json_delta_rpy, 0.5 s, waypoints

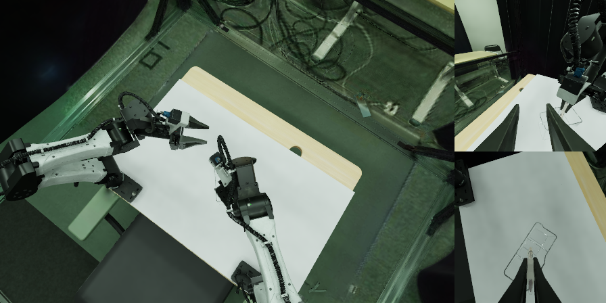R 199 -28 149, 15 53 -83, 95 -30 -2, 9. L 258 84 248, 47 -88 -9, -88 -47 2, 42. Camera 63 -130 996, 24 17 -96, 57 -82 0

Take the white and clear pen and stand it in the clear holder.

{"right": {"position": {"x": 1.8, "y": 1.8, "z": -16.2}, "rotation": {"roll": 1.6, "pitch": -1.4, "yaw": 0.0}, "grip": 0.03}, "left": {"position": {"x": 0.0, "y": 0.0, "z": -0.2}}}
